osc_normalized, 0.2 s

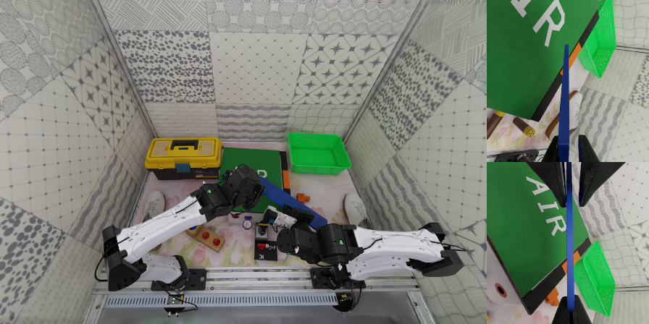R 167 -84 272, 90 18 -40, 44 -43 79, 5. L 234 1 285, 56 -57 -61, 44 -42 79, 17. Camera -132 80 886, 63 -2 -77, -1 -100 2

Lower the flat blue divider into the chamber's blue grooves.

[-0.001, 0.001, -0.005, -0.005, 0.003, 0.002, 1.00, 0.002, -0.004, 0.009, -0.008, -0.004, 0.004, -0.11]
